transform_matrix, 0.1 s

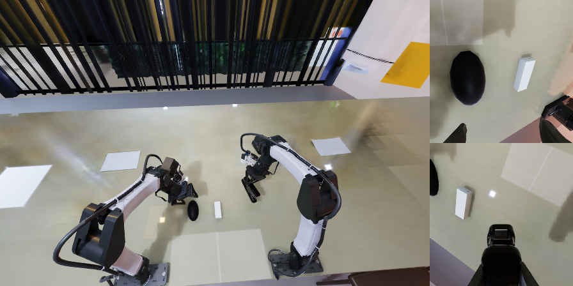R 310 -163 145, -17 37 -91, 34 -84 -41, 29. L 261 121 112, -5 -54 -84, 15 -83 53, 68. Camera -79 22 861, 67 -4 -74, -6 -100 0
right matrix: 0.924 0.343 -0.170 0.310 0.383 -0.844 0.375 -0.163 -0.015 -0.411 -0.911 0.145; gripper: 0.029
left matrix: 0.987 0.151 -0.052 0.261 0.099 -0.835 -0.541 0.121 -0.126 0.529 -0.839 0.112; gripper: 0.068

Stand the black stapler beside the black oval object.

right matrix: 0.955 0.225 -0.192 0.300 0.295 -0.739 0.606 -0.128 -0.006 -0.635 -0.772 0.155; gripper: 0.018
left matrix: 0.988 0.153 -0.015 0.249 0.093 -0.671 -0.735 0.111 -0.123 0.725 -0.678 0.135
